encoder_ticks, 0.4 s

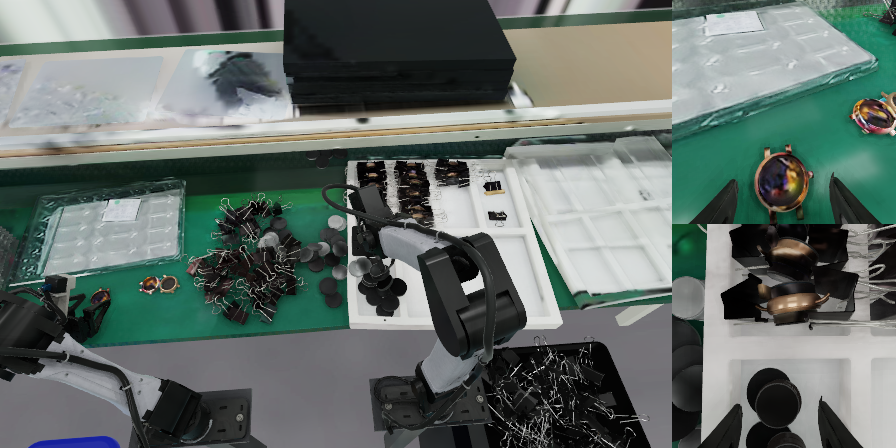R joints 18 92 48 -20 11 19, 348 -151 56, 47 -4 -88, -7 -100 1, 50. L joints 68 120 61 -28 61 85, 265 487 23, 81 -31 -49, -33 -94 4, 61. Camera -143 -45 877, 56 -3 -83, -7 -100 -2
2247,3099,2598,1819,2170,2266,50,2817,3417,2743,1726,2742,3010,61

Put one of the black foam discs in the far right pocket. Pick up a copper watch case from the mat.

2247,3119,2579,1856,2169,2267,48,2820,3433,2741,1743,2740,3026,61
